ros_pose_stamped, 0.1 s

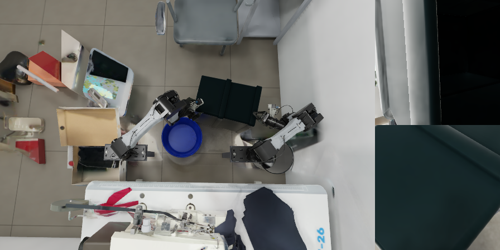R -297 56 485, -39 70 -59, 87 49 1, 89. L -265 448 415, -49 -73 -48, 15 47 -87, 73. Camera 18 -6 1705, -16 0 -99, -2 100 0
right_pose: {position: {x: -0.2971, y: 0.0565, z: 0.4850}, orientation: {x: -0.446, y: -0.773, z: -0.233, w: 0.387}}
right_gripper: {position: 0.0893}
left_pose: {position: {x: -0.2648, y: 0.4480, z: 0.4152}, orientation: {x: -0.192, y: -0.837, z: 0.479, w: 0.180}}
left_gripper: {position: 0.0726}

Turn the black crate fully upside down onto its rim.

right_pose: {position: {x: -0.2861, y: 0.0239, z: 0.4351}, orientation: {x: -0.437, y: -0.794, z: -0.213, w: 0.364}}
left_pose: {position: {x: -0.2650, y: 0.4481, z: 0.4155}, orientation: {x: -0.192, y: -0.837, z: 0.479, w: 0.180}}
left_gripper: {position: 0.0740}
